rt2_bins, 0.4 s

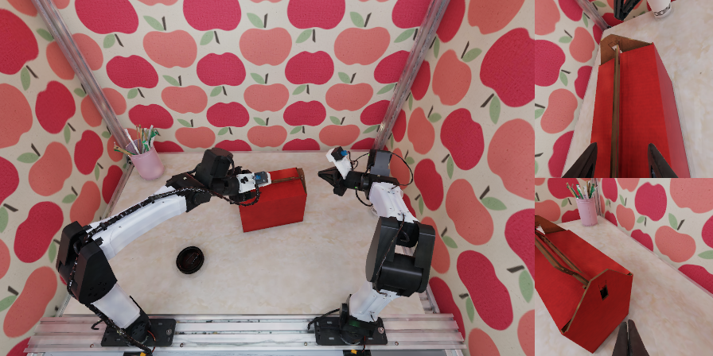R 420 -255 217, 54 76 -36, 82 -57 1, 0. L 358 -38 240, 46 -67 -58, -85 -14 -51, 42. Camera -139 -82 861, 65 1 -76, -1 -100 -2

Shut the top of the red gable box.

0 128 128 128 128 128 128 255 132 122 123 128 128 127 138
